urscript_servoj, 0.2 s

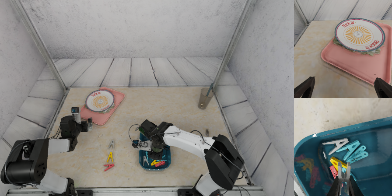R joints 48 88 59 -55 -3 -31, 178 -92 77, 3 11 -99, 98 -21 0, 17. L joints 3 88 26 34 0 1, 390 326 89, 89 5 -45, 4 -100 -2, 93. Camera -153 -57 875, 67 0 -74, -1 -100 0
servoj([0.8365, 1.5395, 1.0229, -0.9643, -0.0559, -0.5326]) # right
rq_move(210) # right
servoj([0.0535, 1.5321, 0.4555, 0.5926, 0.0006, 0.0238]) # left
rq_move(2) # left

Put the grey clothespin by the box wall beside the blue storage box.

servoj([0.8259, 1.4946, 1.1197, -1.1156, -0.0572, -0.5435]) # right
rq_move(255) # right
rq_move(0) # left
